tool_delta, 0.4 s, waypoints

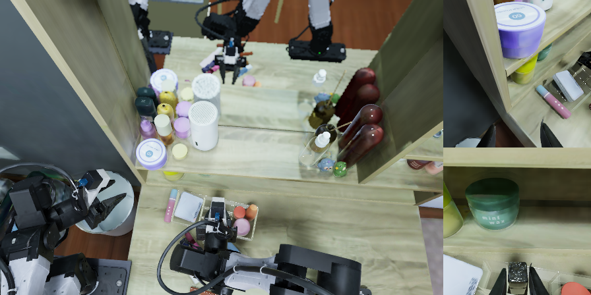R 2 838 194, 6 33 94, 100 -1 -6, 20. L -248 756 212, 66 49 58, 66 0 -75, 41. Camera 896, 1 92 40, 100 -1 0

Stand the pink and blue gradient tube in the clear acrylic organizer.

R525497491503502504511 L521443478507502498499
